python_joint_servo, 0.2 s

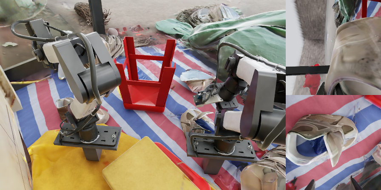R joints -8 46 25 -54 -10 -114, 155 -225 199, 29 13 -95, 91 28 32, 46. L joints 46 54 32 -8 72 113, 273 282 390, 87 -46 -15, -17 -1 -99, 11. Camera -415 0 734, 75 7 -66, 10 -100 0
right.servo_j([-0.139, 0.807, 0.445, -0.936, -0.170, -1.988])
right.gripper.move(0.046)
left.servo_j([0.808, 0.938, 0.566, -0.131, 1.260, 1.970])
left.gripper.move(0.011)

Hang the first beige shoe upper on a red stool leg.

right.gripper.move(0.045)
left.servo_j([0.803, 0.957, 0.506, -0.058, 1.349, 1.923])
left.gripper.move(0.000)
